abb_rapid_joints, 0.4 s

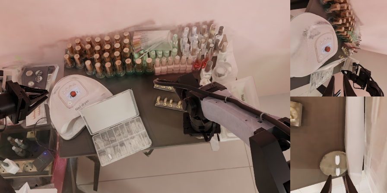R joints 19 107 66 -52 12 26, 304 -162 28, 2 -21 -98, -12 -97 20, 19. L joints 28 108 81 -52 58 -15, 400 282 166, 49 -69 -53, 32 -42 85, 12. Camera 42 36 823, 45 -4 -89, -9 -100 0
T_ROB_R: MoveAbsJ [18.9,107.0,65.6,-51.6,12.2,26.1], vmax, fine, tool0;
T_ROB_R: g_MoveTo 19.4;
T_ROB_L: MoveAbsJ [27.7,107.6,81.0,-52.3,57.7,-14.7], vmax, fine, tool0;
T_ROB_L: g_MoveTo 12.2;

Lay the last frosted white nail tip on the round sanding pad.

T_ROB_R: MoveAbsJ [24.7,101.1,67.0,-52.4,12.0,28.4], vmax, fine, tool0;
T_ROB_R: g_MoveTo 20.1;
